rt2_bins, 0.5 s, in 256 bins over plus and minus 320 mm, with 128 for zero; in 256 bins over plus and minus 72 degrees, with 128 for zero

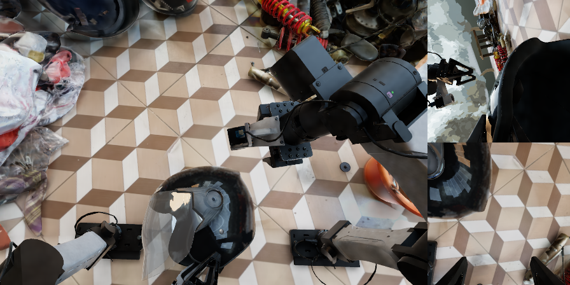R 212 -93 276, 7 32 -94, 97 19 14, 73. L -18 8 215, 83 -52 -18, -3 28 -96, 26. Camera 54 4 725, 32 2 -95, 3 -100 -1

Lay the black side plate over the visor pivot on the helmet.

0 137 87 105 101 125 108 102 128 128 128 128 129 128 140
